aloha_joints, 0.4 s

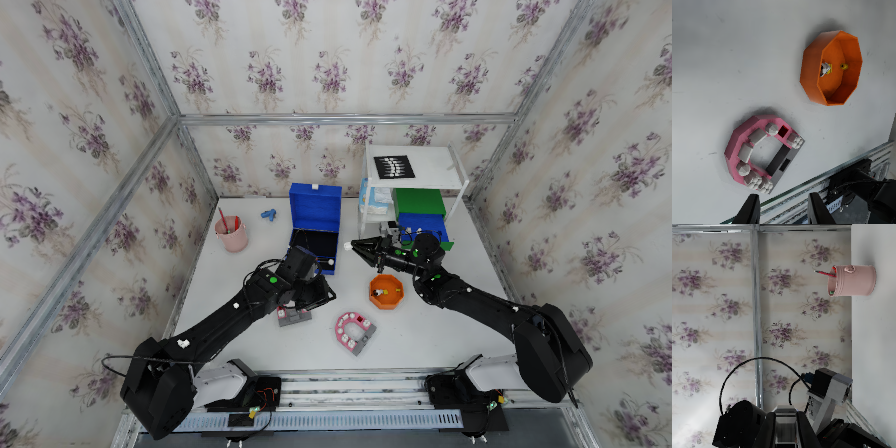R joints 31 81 43 36 -37 90, 306 -4 271, 39 92 -2, -3 -1 -100, 13. L joints -36 71 52 -38 21 -52, 211 72 148, 19 -59 -78, 10 -78 61, 29. Camera -119 65 882, 63 -2 -77, -1 -100 1
[-0.631, 1.240, 0.901, -0.662, 0.373, -0.916, 0.31, 0.533, 1.413, 0.752, 0.636, -0.639, 1.578, 0.14]

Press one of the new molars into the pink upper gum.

[-0.412, 1.076, 0.675, -0.072, 0.736, -1.264, 0.36, 0.538, 1.399, 0.736, 0.644, -0.646, 1.577, 0.08]
